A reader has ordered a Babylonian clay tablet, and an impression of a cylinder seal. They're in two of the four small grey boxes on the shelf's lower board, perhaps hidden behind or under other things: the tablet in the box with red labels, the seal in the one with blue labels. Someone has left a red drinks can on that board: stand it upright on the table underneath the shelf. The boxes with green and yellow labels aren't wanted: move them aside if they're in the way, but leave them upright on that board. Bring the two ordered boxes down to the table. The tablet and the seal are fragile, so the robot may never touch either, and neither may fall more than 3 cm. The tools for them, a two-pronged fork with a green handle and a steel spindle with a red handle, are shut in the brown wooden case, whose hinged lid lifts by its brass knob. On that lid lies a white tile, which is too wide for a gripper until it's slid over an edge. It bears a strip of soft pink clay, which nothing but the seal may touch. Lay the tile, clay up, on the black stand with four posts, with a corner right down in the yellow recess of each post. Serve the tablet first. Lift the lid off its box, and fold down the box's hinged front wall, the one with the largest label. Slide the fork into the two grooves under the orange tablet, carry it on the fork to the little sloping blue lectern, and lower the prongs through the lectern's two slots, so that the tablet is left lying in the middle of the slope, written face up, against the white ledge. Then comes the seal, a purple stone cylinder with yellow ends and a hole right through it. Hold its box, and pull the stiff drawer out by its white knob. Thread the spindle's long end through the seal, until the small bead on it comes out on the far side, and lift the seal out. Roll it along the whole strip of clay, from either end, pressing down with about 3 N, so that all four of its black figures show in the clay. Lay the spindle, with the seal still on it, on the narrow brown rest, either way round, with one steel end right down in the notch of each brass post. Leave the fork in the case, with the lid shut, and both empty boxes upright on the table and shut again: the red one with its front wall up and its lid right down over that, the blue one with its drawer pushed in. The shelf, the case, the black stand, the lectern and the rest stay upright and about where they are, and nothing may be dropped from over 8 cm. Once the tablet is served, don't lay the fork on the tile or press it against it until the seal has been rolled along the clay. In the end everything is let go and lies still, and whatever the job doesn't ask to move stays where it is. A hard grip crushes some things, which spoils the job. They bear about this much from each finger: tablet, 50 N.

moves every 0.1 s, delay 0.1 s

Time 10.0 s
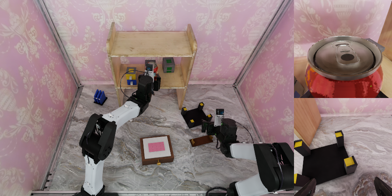C550 R590704376495547588600505503095 L507655420519511598598500481066

L500498501
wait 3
L500502500
L500502500
L498501488
L496500476500500499500
L493500463
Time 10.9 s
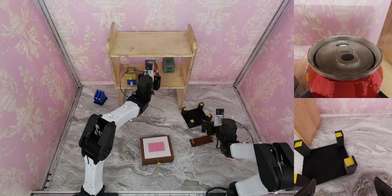C550 R590704376495547588600505503095 L506653419519509598598500481066

L491500455
L496502465
L495510466
L492521466498500500500
L491529469496499501500
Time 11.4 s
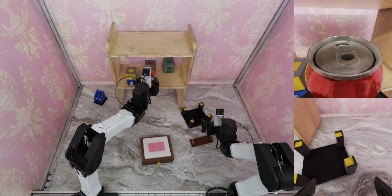C550 R590704376495547588600505503095 L503649404521506598598499479066

L493539479496501501500
L494545489498502500500
L493553493498503500500
L494559495497504501500
L495561499498505501500
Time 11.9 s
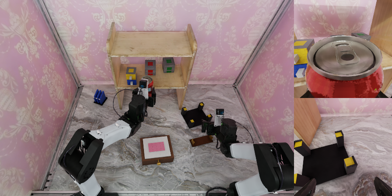C550 R590704376495547588600505503095 L501658397522506597597499478066

L496564502497506501500
L496570501496506502500
L497571499496507503500
L497567498497507502500
L497565499497507502500
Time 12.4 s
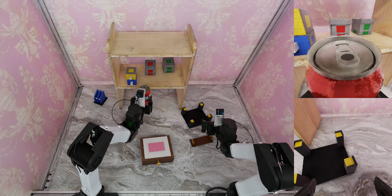C550 R590704376495547588600505503095 L498678398528506596596499472066

L497564500498506502500
L496564500498506502500
L501559509497506502500
L505553518496505502500
L509545526497504502500
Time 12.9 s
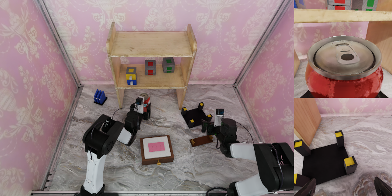C550 R590704376495547588600505503095 L497694402533507594594500467066

L513534532498503501500
L514532532497503501500
L511534526495502502500
L508540522492501504500
L506547517489501505500
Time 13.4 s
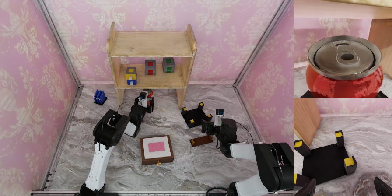C550 R590704376495547588600505503095 L503695417535499594594499465066

L505551515488501505500
L503552512488501505500
L503553511487501506500
L501556509486500506500
L500559508485500506500
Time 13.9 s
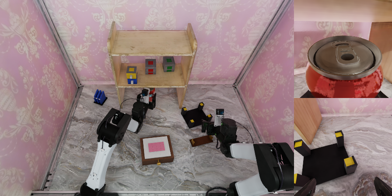C550 R590704376495547588600505503095 L506694422536495593593500464066

L499562507484500506500
L499564507483500506500
L499566507482500507500
L498567505482500507500
L497568503481500507500
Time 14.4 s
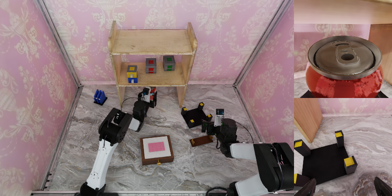C550 R590704376495547588600505503095 L507694424536492593593500464066

L496568501481500507500
L495568501480500507500
L496568501480500507500
L495568501480500507500
L495568501480500507500
L495568501480500507500
L495568501480500507500
L494564497480500507500
L493561494480500507500
L492557491480500507500
L491554488480500507500
L489547486481500506500
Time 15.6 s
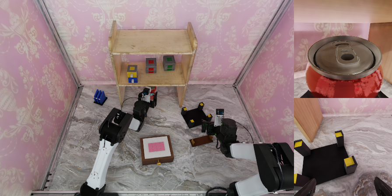C550 R590704376495547588600505503095 L507696424536495593593501464066

L489530484486499504500
L491510484491500502500
L492498485495500500500
L492499484496500500500
L492507482495500500500
